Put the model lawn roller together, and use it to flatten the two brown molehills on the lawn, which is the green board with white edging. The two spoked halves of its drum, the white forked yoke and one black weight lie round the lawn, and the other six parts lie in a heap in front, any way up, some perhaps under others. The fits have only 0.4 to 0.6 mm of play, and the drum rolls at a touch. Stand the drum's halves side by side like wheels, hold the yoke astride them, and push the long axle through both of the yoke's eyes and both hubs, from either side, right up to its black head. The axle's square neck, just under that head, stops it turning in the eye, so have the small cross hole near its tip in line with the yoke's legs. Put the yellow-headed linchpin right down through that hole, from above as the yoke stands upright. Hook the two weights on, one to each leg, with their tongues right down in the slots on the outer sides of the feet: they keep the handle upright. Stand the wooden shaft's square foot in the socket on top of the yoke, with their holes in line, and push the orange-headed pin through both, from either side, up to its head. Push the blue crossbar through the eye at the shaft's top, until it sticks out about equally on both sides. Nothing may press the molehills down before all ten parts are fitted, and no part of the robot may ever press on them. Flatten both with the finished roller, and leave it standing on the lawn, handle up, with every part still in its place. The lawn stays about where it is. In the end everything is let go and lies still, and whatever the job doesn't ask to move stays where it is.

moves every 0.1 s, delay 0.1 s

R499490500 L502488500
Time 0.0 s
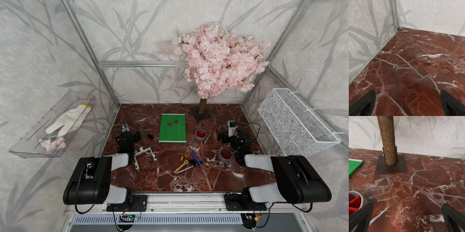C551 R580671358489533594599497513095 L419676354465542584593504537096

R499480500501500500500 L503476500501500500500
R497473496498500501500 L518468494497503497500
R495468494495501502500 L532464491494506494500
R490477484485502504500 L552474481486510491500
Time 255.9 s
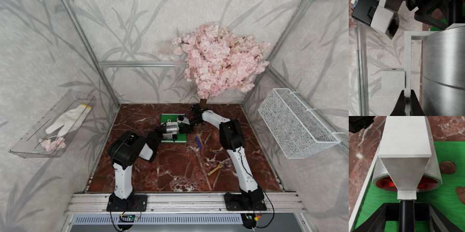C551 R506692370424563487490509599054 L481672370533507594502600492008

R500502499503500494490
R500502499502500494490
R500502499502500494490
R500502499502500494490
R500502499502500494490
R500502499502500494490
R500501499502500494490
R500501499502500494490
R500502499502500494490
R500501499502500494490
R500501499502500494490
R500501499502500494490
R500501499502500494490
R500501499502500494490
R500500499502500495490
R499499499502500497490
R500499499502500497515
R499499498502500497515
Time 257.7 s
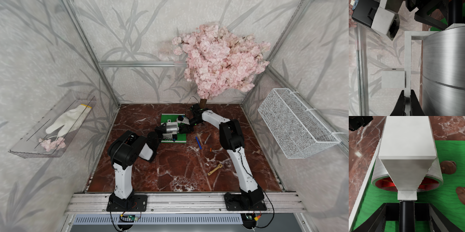C551 R506692370424564487490509599054 L481672370533507594502600492008

R499499498502500497514
R499495495
R499491495
R499491495
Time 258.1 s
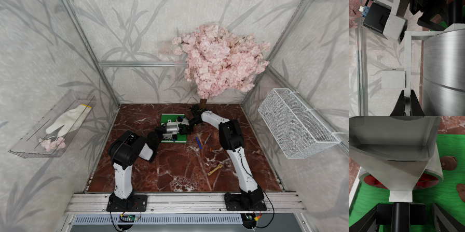C551 R506695370427567489491506599068 L482672370535507594503600491008

R499491495
R499491495
R507483497
R516476499
R525467497498501501500
R531459494498502501500
R531458489494511500500
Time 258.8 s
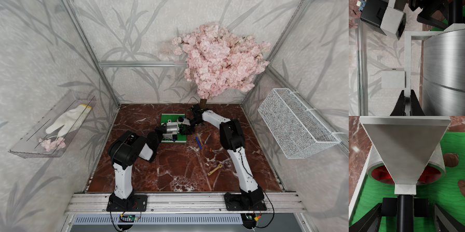C551 R511692370428568489491507599068 L482672370535507594503600491008

R527463482489519498500
R523473472481531496494
R520478470477540494494
R523482467473549493491
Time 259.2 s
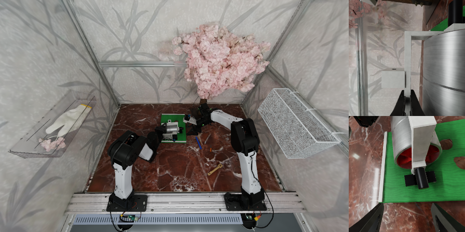C551 R523685357432573496522525594061 L482672370535507594502600491008

R524482467472554492495
R526484464472557492492
R529487461471559491495
R532491457470560491492
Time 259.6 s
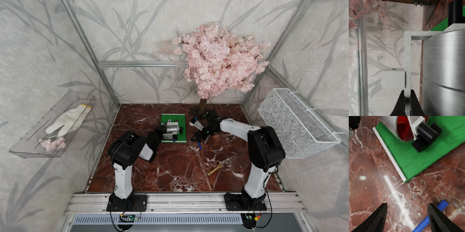C551 R531683344442581507563540566053 L482672370535507594502600492008

R535494454469560490495
R537497451468561490492
R538500447466561489495
R539502445465561488492
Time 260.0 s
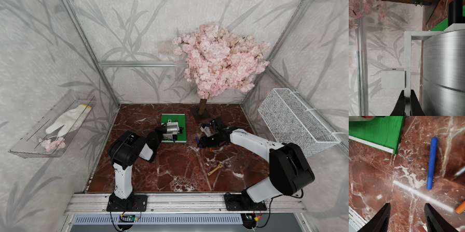C551 R542681329457589512590542510044 L482672370535507594502600492008

R539505444465561487495
R538507445464562487492
R537508446464562487495
R533510449466557488494
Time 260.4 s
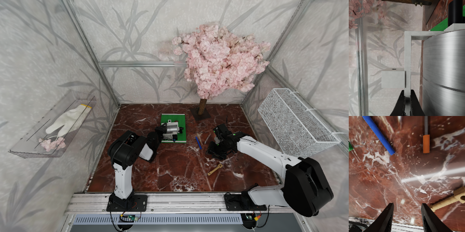C551 R552683314472596503582526448035 L482672370535507594502600492008

R530512451469552489500
R523516462477537492500
R516517474486523494500
R509510486493512497500
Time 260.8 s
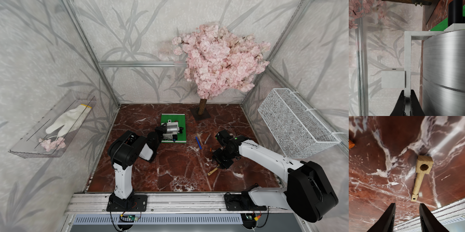C551 R559688302479597489556503417033 L482672370535507594502600492008

R505504494496507498500
R502499499498505499500
R502498499498504500500
R502498498498503500500
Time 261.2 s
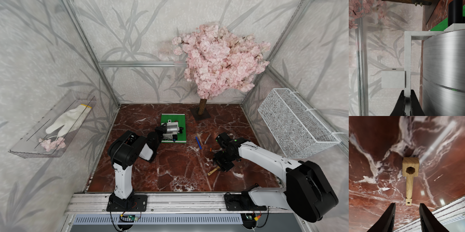C551 R559689301480597489553501415033 L482672370535507594502600492008

R503498498498502500500
R502498497
R501498497
R501498497
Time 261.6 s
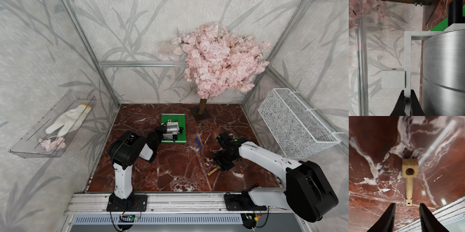C551 R560689301480597488552500414033 L482672370535507594502600492008

R500498498
hold
hold
hold
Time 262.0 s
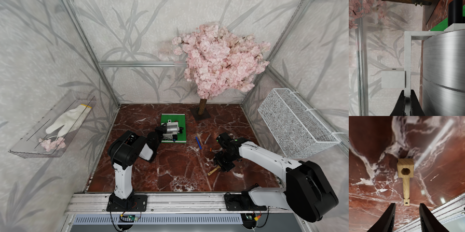C551 R560689300481597487551499414033 L482672370535507594502600492008

R499499502
R499499502
R498512502
R498525501501498499500
R498530500
R499532498
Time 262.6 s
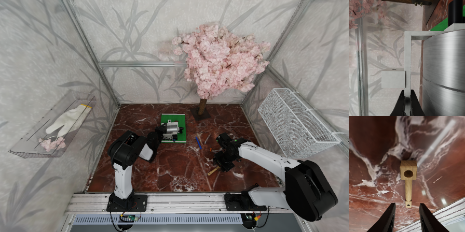C551 R560693300480597487551499414033 L482672370535507594502600492008

R498523500
R497518501
R498513499
R499511497
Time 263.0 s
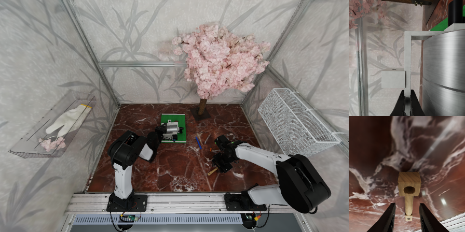C551 R560697301480597488552500414033 L482672370535507594502600492008

R500509496
R501509495
R501509494
R501509493
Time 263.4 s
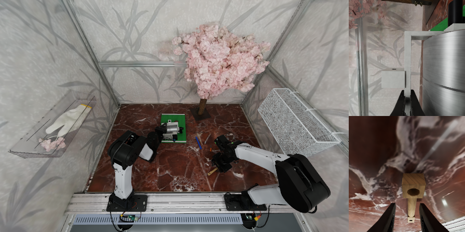C551 R559698302480597489552501414033 L482672370535507594502600492008

R501507494
R501504497
hold
hold
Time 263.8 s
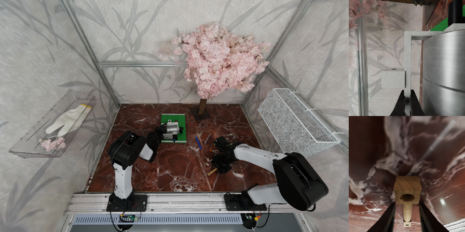C551 R559699300481597487552500415033 L482672370535507594502600492008

hold
hold
R502501500500501500468
R503501500500501500468
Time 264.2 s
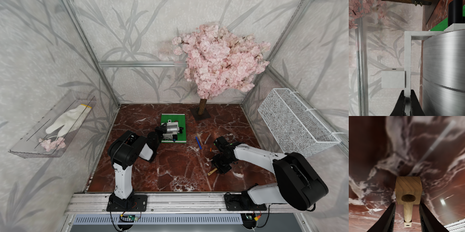C551 R559699300481597487552499415012 L482672370535507594502600492008

R503501501500501500487
R503501500500500500491
R502501500500500500491
R502501500500500500491
R502490500
R502480500
R502471500
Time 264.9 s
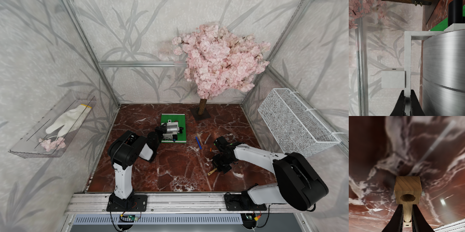C551 R560699300481597487552498415011 L482672370535507594502600492008

R500463502
R499471503
R500481500
R501489498
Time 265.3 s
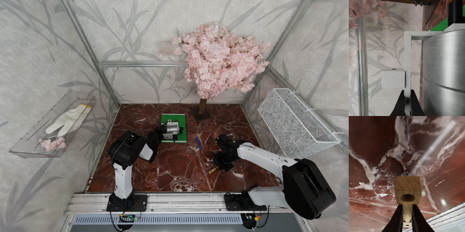C551 R560692300481597488552500415011 L482672370535507594502600492008

R500491500
R499491502
R499491504
R499492504
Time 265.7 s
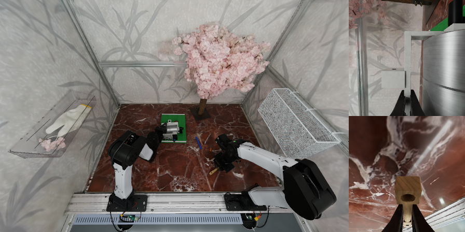C551 R560691299482597486552498415011 L482672370535507594502600492008

R499494503
R499497501
hold
hold
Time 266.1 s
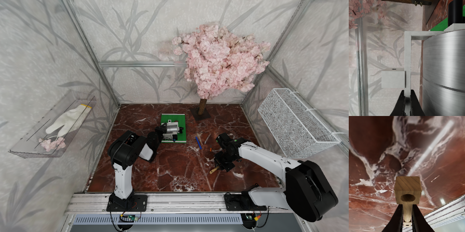C551 R560690300481597487552499415011 L482672370535507594502600492008

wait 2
R497489502
R496478502
R490457509504495501491
R486442511507490501491
